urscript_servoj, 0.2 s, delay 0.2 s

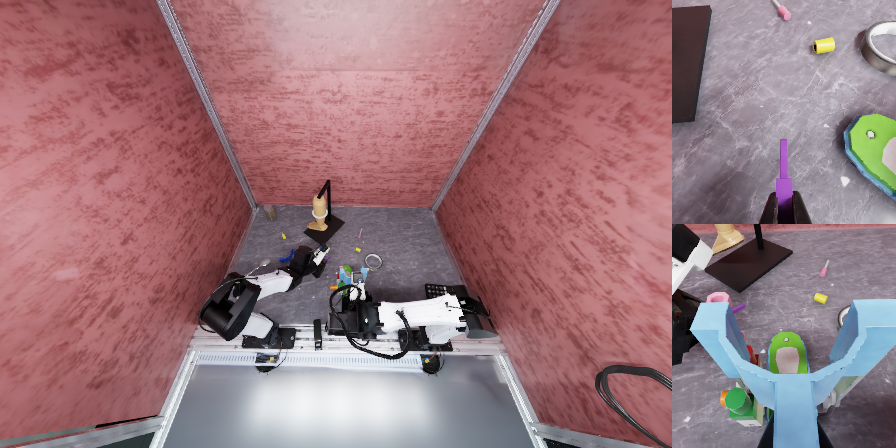R joints 90 90 65 -57 58 84, 143 -17 176, 86 7 -51, 6 -100 -3, 14. L joints -28 82 28 15 11 9, 307 105 76, 59 -53 -61, -67 -74 0, 8. Camera -130 52 873, 64 0 -77, 1 -100 1
servoj([1.5780, 1.5711, 1.1271, -1.0024, 1.0182, 1.4695]) # right
rq_move(217) # right
servoj([-0.4944, 1.4323, 0.4970, 0.2685, 0.1931, 0.1532]) # left
rq_move(233) # left

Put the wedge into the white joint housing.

rq_move(255) # right
servoj([-0.3551, 1.2749, 0.4863, -0.0548, 0.6074, 0.5452]) # left
rq_move(255) # left
